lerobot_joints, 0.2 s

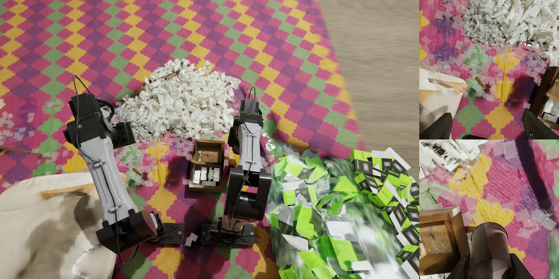R joints -8 92 71 -58 0 3, 323 -180 121, 19 -3 -98, -20 -98 0, 42. L joints 26 78 91 -82 7 6, 254 235 273, 38 4 -93, 31 -95 9, 74. Camera -95 -44 969, 46 -2 -89, 1 -100 2
{"right_j1.pos": -8.2, "right_j2.pos": 91.8, "right_j3.pos": 71.3, "right_j4.pos": -58.1, "right_j5.pos": 0.5, "right_j6.pos": 3.2, "right_grip.pos": 45, "left_j1.pos": 26.3, "left_j2.pos": 77.5, "left_j3.pos": 90.6, "left_j4.pos": -82.3, "left_j5.pos": 7.5, "left_j6.pos": 5.7, "left_grip.pos": 80}

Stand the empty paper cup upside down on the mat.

{"right_j1.pos": -11.2, "right_j2.pos": 95.7, "right_j3.pos": 64.2, "right_j4.pos": -49.6, "right_j5.pos": -0.4, "right_j6.pos": -1.3, "right_grip.pos": 43, "left_j1.pos": 27.1, "left_j2.pos": 77.4, "left_j3.pos": 90.2, "left_j4.pos": -82.8, "left_j5.pos": 5.3, "left_j6.pos": 11.8, "left_grip.pos": 81}
